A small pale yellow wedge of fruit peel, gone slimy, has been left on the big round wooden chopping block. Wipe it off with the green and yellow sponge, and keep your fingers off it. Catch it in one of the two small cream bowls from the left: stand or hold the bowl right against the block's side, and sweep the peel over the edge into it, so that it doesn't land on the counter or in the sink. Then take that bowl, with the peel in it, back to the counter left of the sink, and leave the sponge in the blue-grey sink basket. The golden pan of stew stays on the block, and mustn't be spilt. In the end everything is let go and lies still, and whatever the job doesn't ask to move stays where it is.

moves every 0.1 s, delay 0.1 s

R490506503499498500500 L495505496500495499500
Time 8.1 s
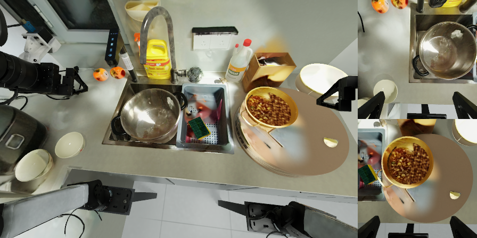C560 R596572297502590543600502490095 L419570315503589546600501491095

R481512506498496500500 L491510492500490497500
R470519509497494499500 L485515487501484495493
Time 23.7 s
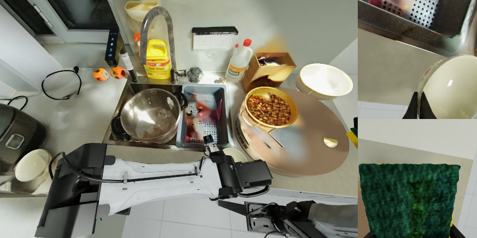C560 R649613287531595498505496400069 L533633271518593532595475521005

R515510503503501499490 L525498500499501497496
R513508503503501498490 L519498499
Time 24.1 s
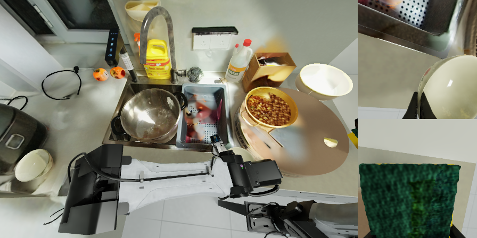C560 R653616287532595498502497400069 L539634272520593532594473521005

R508508502 L516500498
R507510500501500500490 L515501498
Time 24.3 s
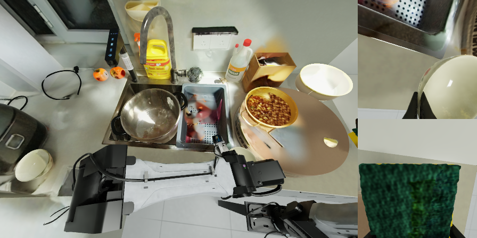C560 R655617287533594498501498400069 L540634272520592532594472521005

R506510500 L513501498
R504507500 L509501498
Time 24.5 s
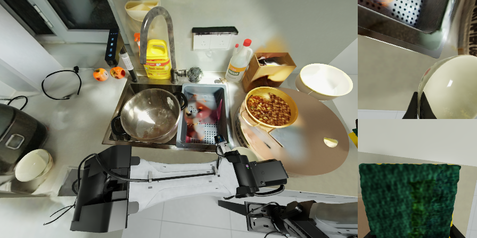C560 R656618287533594498501498400069 L542634272521592533594472521005

R502504500 L507501498
R501502500 L506502498
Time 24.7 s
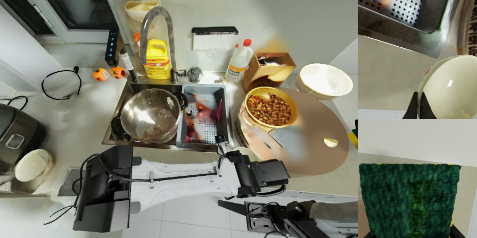C560 R656619288533594498500498400069 L542634272520592533594472521005

R501502499 L506502498
R500502499 L506502498
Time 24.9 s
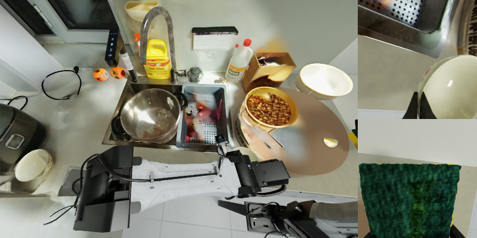C560 R657619288533594498500498400069 L542634272520592533594472521005

R500502499 L506502498
R499503499 L506502498
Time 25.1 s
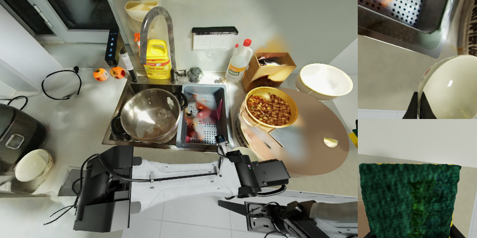C560 R657619288533594498500498400069 L542634272520592532594472521005

R498502499 L506502498
R498502499 L506502498
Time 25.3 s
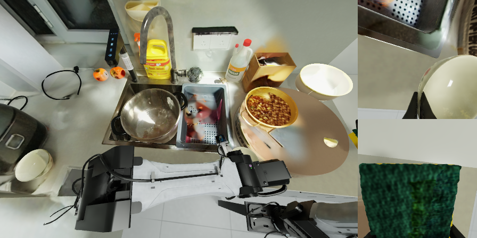C560 R657619288534594498500498400069 L542634272519593532594473521005

R498502499 L506503498
R498503499 L506503498
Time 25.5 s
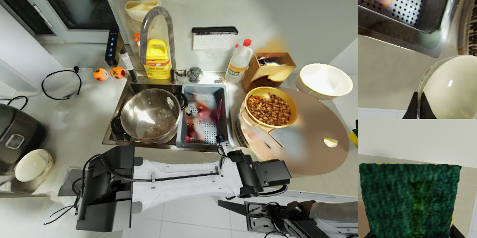C560 R657619288534594498500498400069 L542633272519593532594474521005

R498503499 L506503498
R499501499 L506502498
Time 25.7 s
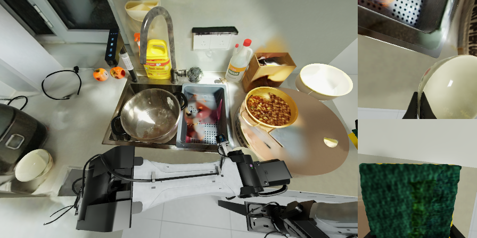C560 R657619288533594498501498400069 L542633272519593532594474521005

L506503498
L506503498
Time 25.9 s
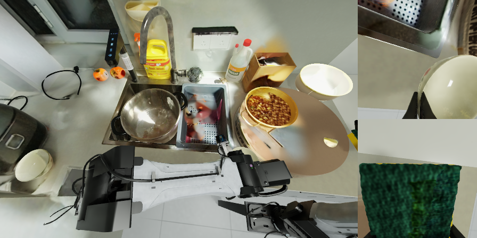C560 R657619287533594498501498400069 L542633272519593532594474521005

R499502500 L506503498
R498505500501499498490 L506503498
R497507500501499497490 L506503498
R496506500501499496490 L506503498
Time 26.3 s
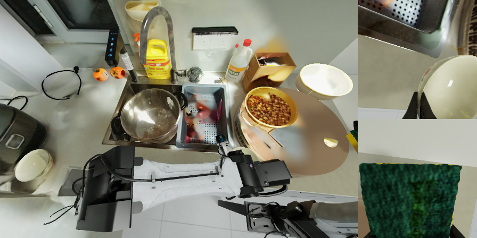C560 R656621287533595498501498400069 L542633272519593532594474521005

R499500502502499494490 L506503498
R501497503502500493490 L506503498
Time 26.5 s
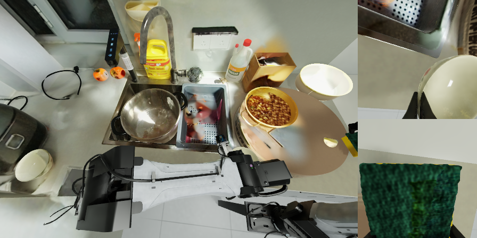C560 R655624286532595497501497400069 L542633272519593532594474521005

R502496504502500493490 L506503498
R501496503501500494490 L506503498
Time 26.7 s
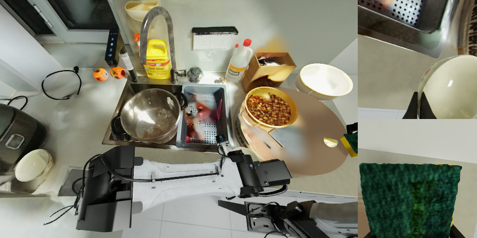C560 R655625286533594498501497400069 L542633272519593532594474521005

R501499503501500496490 L506503498
R500500500500500500490 L506503498
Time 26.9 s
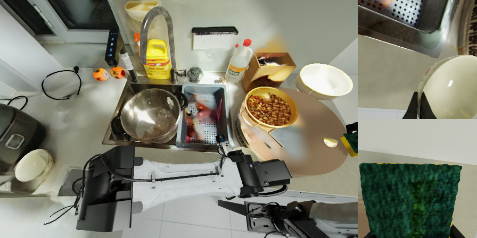C560 R656626287535594498501498400069 L542633272519593532594474521005

R500500500 L506503498
L506503498
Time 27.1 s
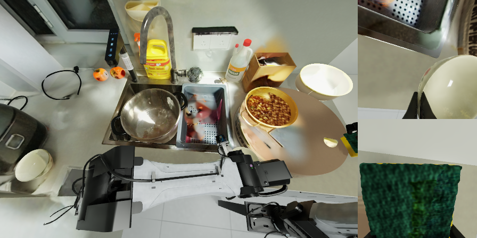C560 R656626287535594499501498400069 L542633272519593532594474521005

L506503498
R485500502 L506503498
R471500501 L506503498
R458500500 L506503498
R448500500500499501490 L506503498
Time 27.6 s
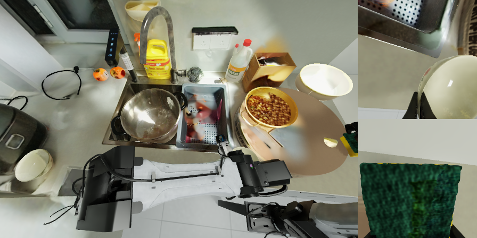C560 R654625287537593499501498400069 L542633272519593532594474521005

R446501498500499502490 L506503498
R448501494 L506503498
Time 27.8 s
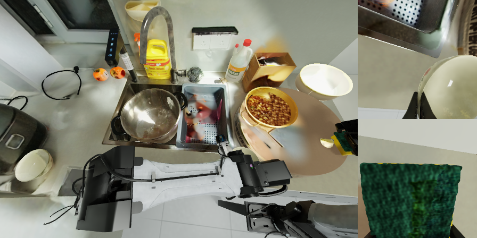C560 R646625288538593501504499400069 L542633272519593532594474521005

R450501492499501502490 L506503498
R450501491499502502490 L506503498
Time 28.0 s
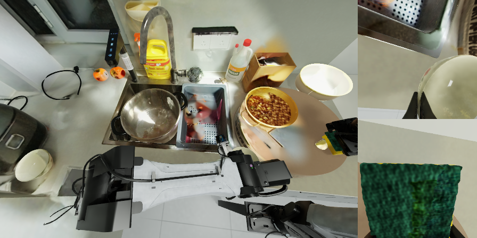C560 R639625289538593502506500400069 L542633272519593532594474521005

R451501490498502502490 L506503498
R451501489498502502490 L506503498
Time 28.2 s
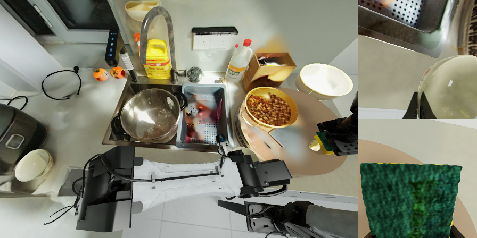C560 R631625289538593503508500400069 L542633272519593532594474521005

R452501488498502502490 L506503498
R453501486498503502490 L506503498
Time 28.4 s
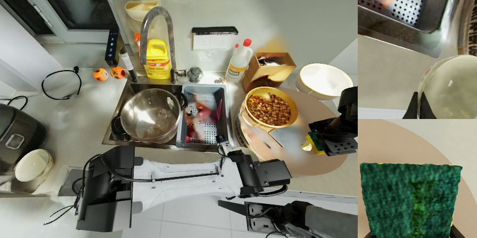C560 R624625289537593503509500400069 L542633272519593532594474521005

R467501486498504501490 L506503498
R471500486498504501490 L506503498
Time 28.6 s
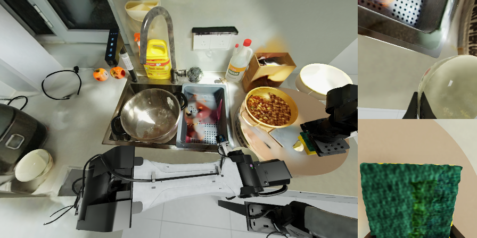C560 R617625289536593504510500401069 L542633272519593532594474521005

R474500486498504500490 L506503498
R472499487498503500490 L506503498
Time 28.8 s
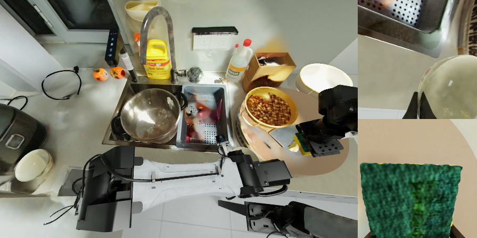C560 R613625289536593504510500400069 L542633272519593532594474521005

R479499487498503500490 L506503498
R484500487498503499490 L506503498
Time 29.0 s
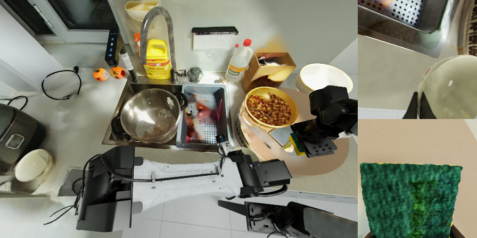C560 R609625288536593504510500401069 L542633272519593532594474521005

R486500487498503499490 L506503498
R486499488498502499490 L506503498
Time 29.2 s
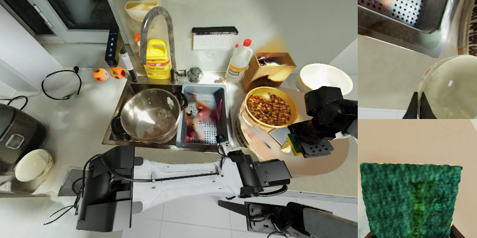C560 R607625288536593503510500400069 L542633272519593532594474521005

R487499489498502499490 L506503498
R489499489498502499490 L506503498
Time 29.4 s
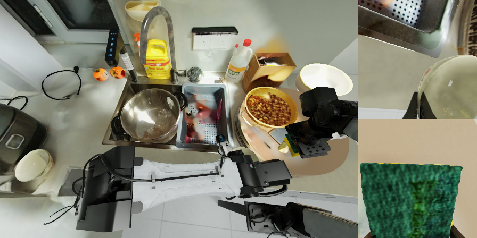C560 R605625288536593504510500400069 L542633272519593532594474521005

R489499489 L506503498
R490499489 L506503498
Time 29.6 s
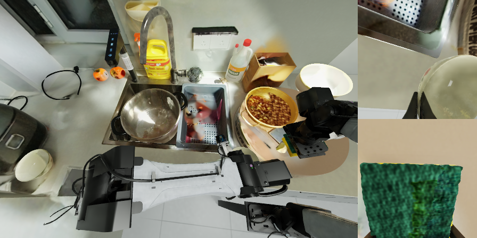C560 R603625288536593503510500400069 L542633272519593532594474521005

R490498489 L506503498
R493498489 L506503498
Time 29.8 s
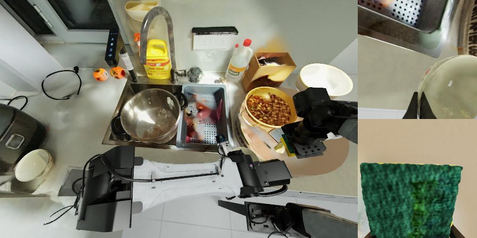C560 R601625288536593503510500400069 L542633272519593532594474521005

R496498489 L506503498
R499498489 L506503498
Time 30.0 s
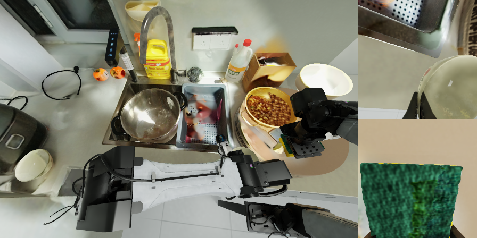C560 R600625287536593503510500400069 L542633272519593532594474521005

R499499490 L506503498
R500499491 L506503498
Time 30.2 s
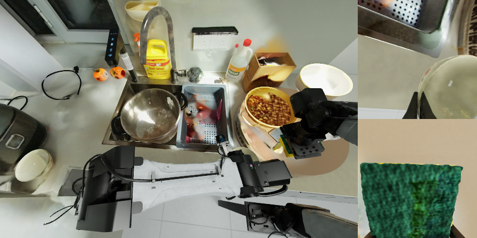C560 R600625287535593503509500400069 L542633272519593532594474521005

R500499493 L506503498
R500499493 L506503498
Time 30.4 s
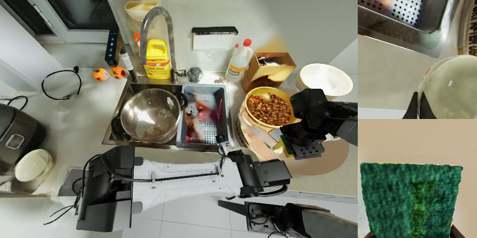C560 R600625287535593503508500400069 L542633272519593532594474521005

R500499493 L506503498
R500499493 L506503498
R501499494 L506503498
R501498494 L506503498
R501498494 L506503498
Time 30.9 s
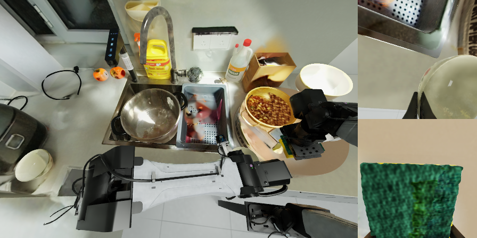C560 R600625286535593503508500400069 L542633272519593532594474521005

R501499495 L506503498
R501499495 L506503498
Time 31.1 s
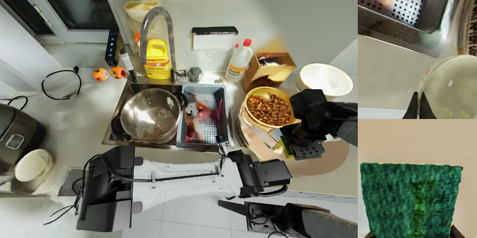C560 R600625286535593502508499400069 L542633272519593532594474521005

R501499496 L506503498
R501498496 L506503498
R501498496 L506503498
R501498496 L506503498
R501498496 L506503498
R501498496 L506503498
R501498496 L506503498
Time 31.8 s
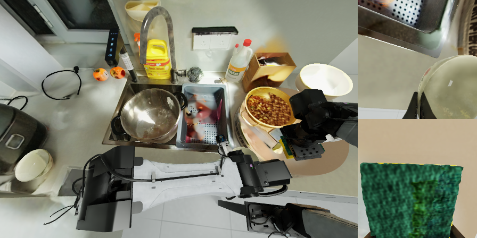C560 R600625286535594502508499400069 L542633272519593532594474521005

R501499497 L506503498
R502499498 L506503498
